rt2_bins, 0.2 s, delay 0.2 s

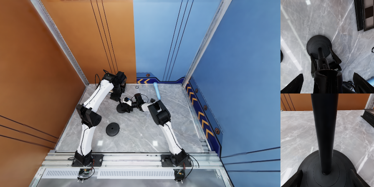R 422 103 29, 1 95 -30, 100 -2 -1, 79. L 426 122 187, 22 7 -97, 93 -33 18, 86. Camera -56 -62 796, 64 0 -77, 0 -100 0

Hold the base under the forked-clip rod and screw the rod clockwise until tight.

0 127 128 127 127 128 128 40 128 130 130 128 126 128 85
